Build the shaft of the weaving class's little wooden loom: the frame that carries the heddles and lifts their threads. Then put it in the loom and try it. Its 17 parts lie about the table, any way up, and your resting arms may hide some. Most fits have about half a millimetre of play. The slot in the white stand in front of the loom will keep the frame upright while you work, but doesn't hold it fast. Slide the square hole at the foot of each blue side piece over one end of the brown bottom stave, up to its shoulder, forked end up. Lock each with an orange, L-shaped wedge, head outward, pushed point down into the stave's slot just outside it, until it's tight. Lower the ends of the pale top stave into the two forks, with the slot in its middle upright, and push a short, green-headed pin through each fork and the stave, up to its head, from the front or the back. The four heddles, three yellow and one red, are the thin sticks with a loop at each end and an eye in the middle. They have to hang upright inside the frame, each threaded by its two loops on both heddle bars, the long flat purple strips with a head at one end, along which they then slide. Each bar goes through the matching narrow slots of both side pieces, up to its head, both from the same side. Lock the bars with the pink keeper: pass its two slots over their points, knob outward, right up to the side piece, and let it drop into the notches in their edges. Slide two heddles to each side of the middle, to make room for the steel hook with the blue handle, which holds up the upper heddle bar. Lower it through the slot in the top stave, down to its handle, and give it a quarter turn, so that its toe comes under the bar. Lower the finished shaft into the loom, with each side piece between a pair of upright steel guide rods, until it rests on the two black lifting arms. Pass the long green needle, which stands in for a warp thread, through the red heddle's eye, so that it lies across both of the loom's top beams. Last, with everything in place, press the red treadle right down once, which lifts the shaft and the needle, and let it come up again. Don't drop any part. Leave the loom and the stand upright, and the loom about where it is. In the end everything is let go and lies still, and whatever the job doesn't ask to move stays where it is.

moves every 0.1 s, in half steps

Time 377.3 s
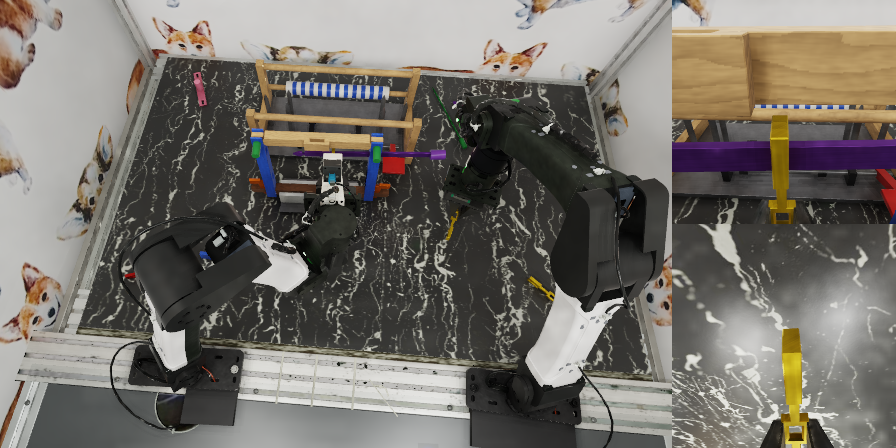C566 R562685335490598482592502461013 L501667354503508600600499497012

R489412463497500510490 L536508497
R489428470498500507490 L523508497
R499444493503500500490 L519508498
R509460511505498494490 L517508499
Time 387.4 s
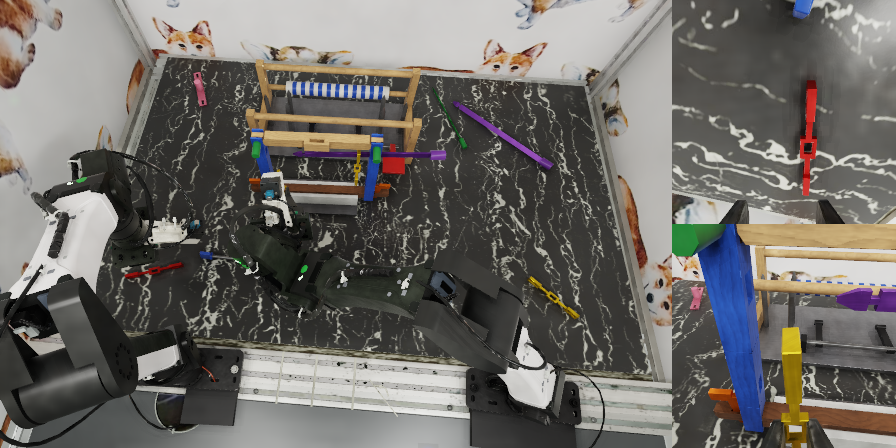C566 R476669341497524597600494504013 L410686316486599503520506402037

R491476517516510518490 L504512466487500487500
R493480518512508516490 L505510468490498490500
R496486518511506514490 L506508472491498492500
R495486516510506513490 L506508475491498492500
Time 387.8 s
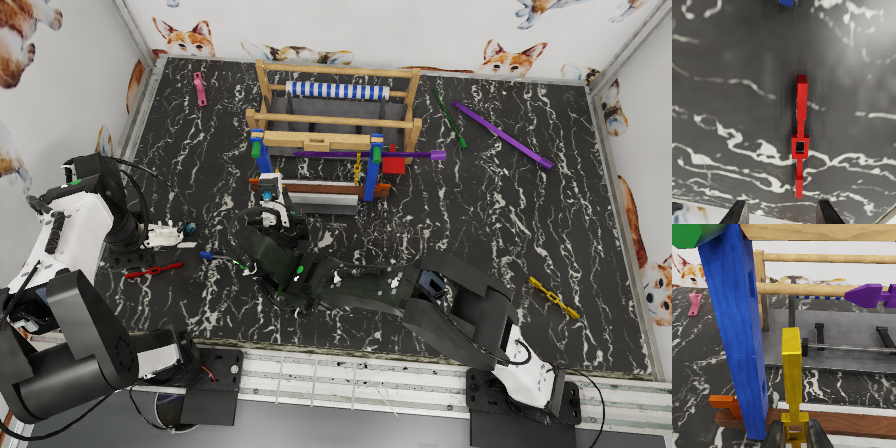C566 R475670342499521598600495503013 L409687315488599501521504402037

R495486516510506513490 L504508476493498491500
R496486518508506514490 L504508476493496491500
R498484517508506514490 L507506477494498492500
R497480512508504514490 L511504479494498492500
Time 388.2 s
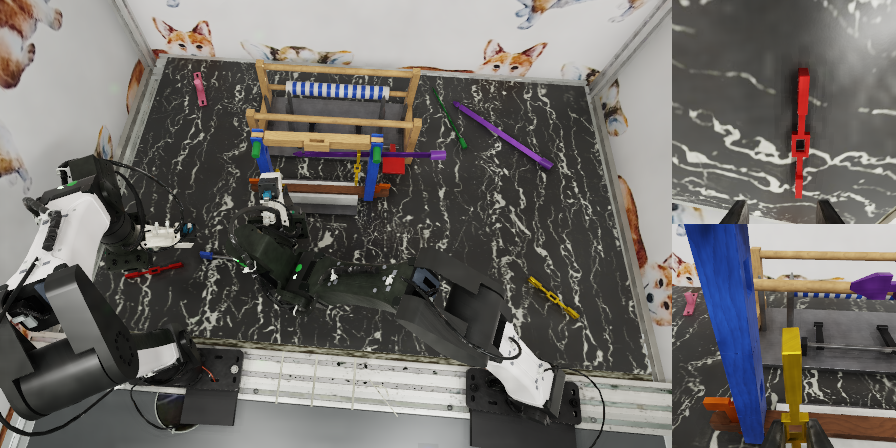C566 R475672344500521598600494501013 L408688315488599501522503402037

R496476508508504514490 L513502477494498492500
R495474506508504514490 L511502479494498492500
R495476506508504514490 L513502477492498493500
R495476506508504514490 L514502479492500493500
